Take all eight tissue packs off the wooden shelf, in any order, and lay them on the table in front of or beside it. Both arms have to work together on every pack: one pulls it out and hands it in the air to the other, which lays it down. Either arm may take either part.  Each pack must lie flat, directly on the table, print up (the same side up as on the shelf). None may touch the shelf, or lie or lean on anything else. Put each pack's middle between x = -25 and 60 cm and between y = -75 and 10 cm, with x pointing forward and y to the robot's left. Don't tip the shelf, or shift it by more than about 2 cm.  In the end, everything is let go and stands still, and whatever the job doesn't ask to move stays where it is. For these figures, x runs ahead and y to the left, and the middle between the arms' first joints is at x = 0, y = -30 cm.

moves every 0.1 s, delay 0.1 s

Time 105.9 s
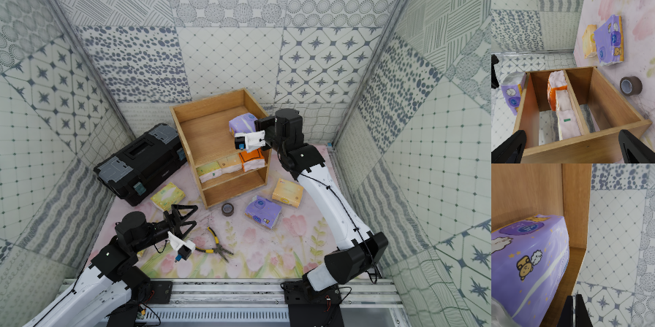C552 R510617385458527587489404524000 L459667323579526556479597485090

R499529502494500497500 L500496500
R504542493490500496500 L500496500
R506555489486500494500 L500496500
R508542485488500495500 L500496500
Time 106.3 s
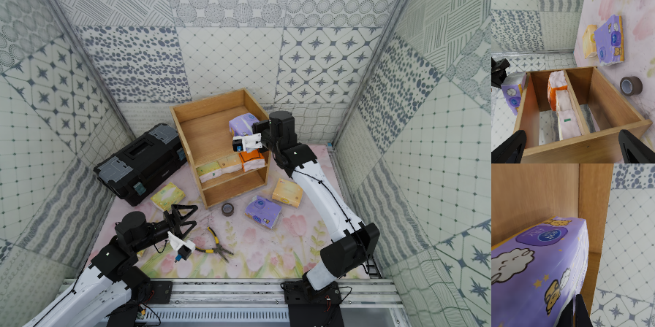C552 R509626389459533585486406530000 L459667323579525556479597486090

R509543482486500494500 L500498500
R509542481486500493500
R510542480486500493500
R510542480486500494500
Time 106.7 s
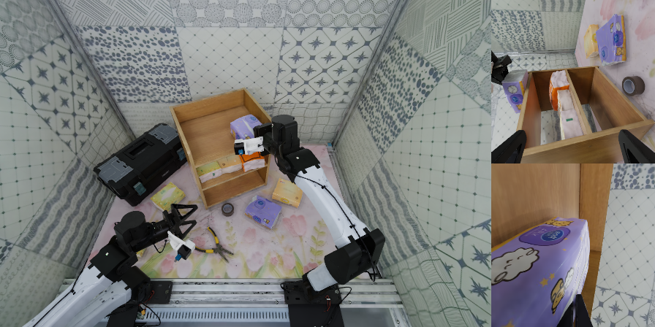C552 R510626386459532585487405529000 L459666323579525556480597486090

R509542482486500494500
R504518492493500497500
R500493502501500501500
R499482504502500502500
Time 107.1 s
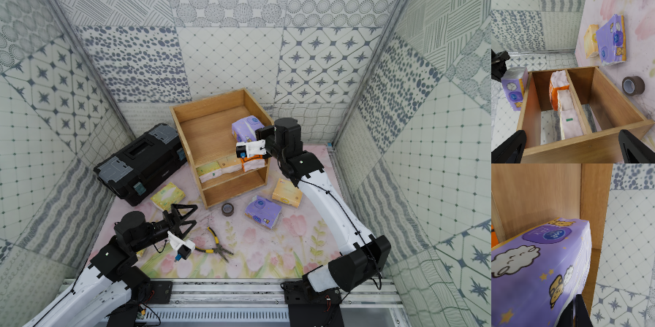C552 R511626383459532585486405529000 L459666323579525556480597486090

R498471505504500503500
R508478485503500502500
R518490463
R527501446
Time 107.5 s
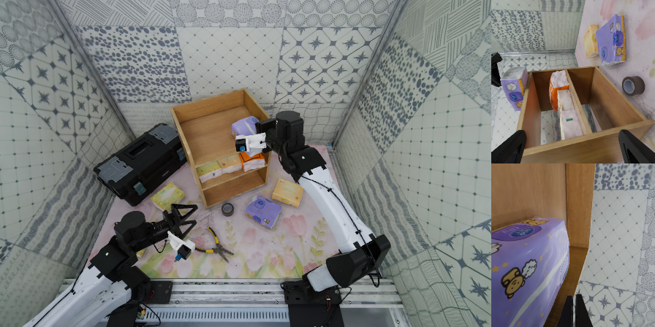C552 R511619384458528587488404525000 L459666323579525556480597486090

R531499437
R522501457502500502540
R512512480502499502540
R502527502503497502540
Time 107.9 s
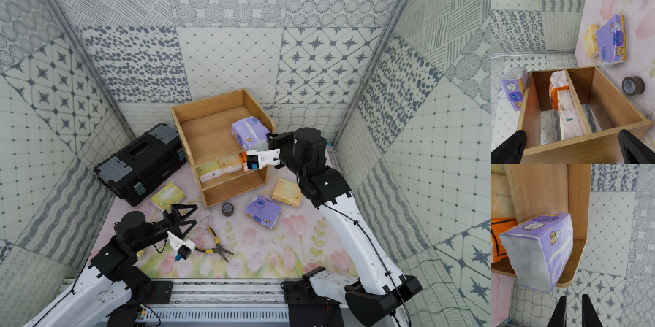C552 R519616366458525587489403523012 L459666323579525556480597486090

R497533512506495504540
R498525512512494506540
R498509508518493509528
R497492504520493510510
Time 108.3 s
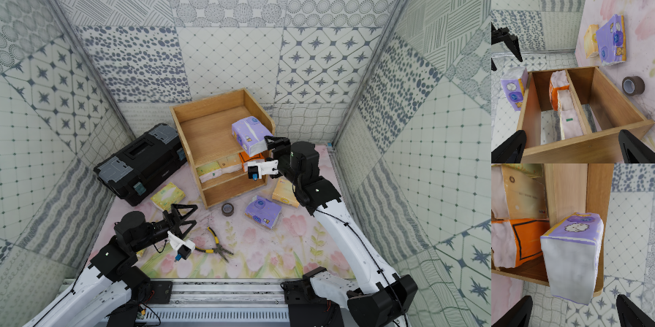C552 R519632368456526586489403524083 L459666323579525556480597486090

R497484501520493509500
R498489498512495506500
R500499496504496502500
R501500495501497501500
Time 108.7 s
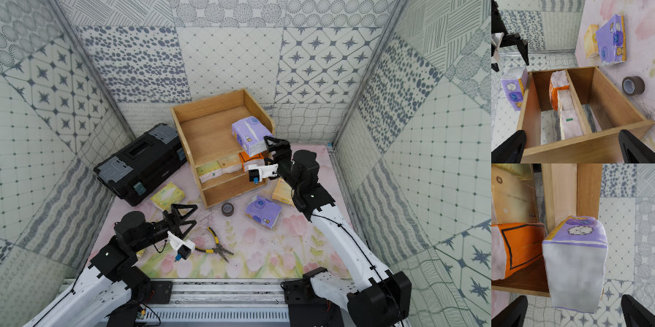C552 R518633370451514586494401512089 L459666323579525556480597486090

R502501495
R502501496
R503501496
R503501496
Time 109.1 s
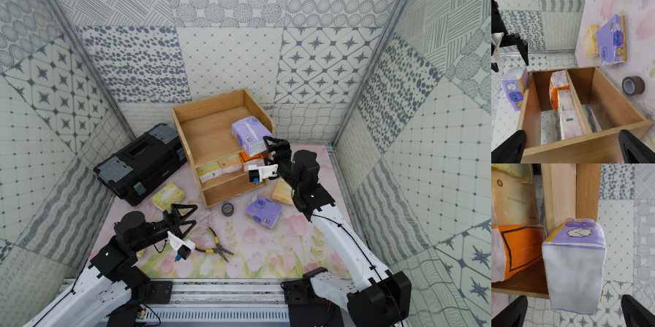C552 R518633370450513586494401512089 L459666323579525556480597486090

R503501496
R503501496
R503501496
R503501496
R502501496
R501501498
hold
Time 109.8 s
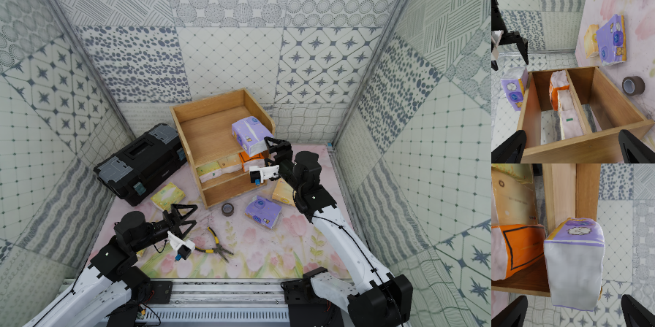C552 R519633369449513585494401512089 L459666323579525556480597486090

hold
hold
R497501506500502500500 L509494503500502499500
R494501512500503500500 L518487507501504498500
